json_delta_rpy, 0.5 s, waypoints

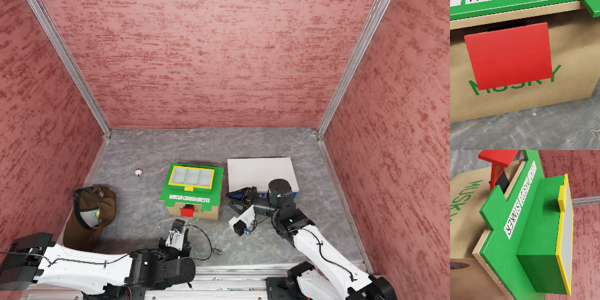R 234 -80 198, 35 89 -29, 29 19 94, 33. L 153 78 115, 87 -22 -45, -28 -96 -6, 9. Camera -117 -56 892, 63 0 -77, 0 -100 1

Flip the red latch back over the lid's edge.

{"right": {"position": {"x": 1.2, "y": -0.6, "z": -0.5}, "rotation": {"roll": -0.2, "pitch": 0.0, "yaw": -0.4}, "grip": 0.35}, "left": {"position": {"x": 14.1, "y": -2.5, "z": -2.9}, "rotation": {"roll": -6.2, "pitch": -9.8, "yaw": 9.9}, "grip": 0.11}}
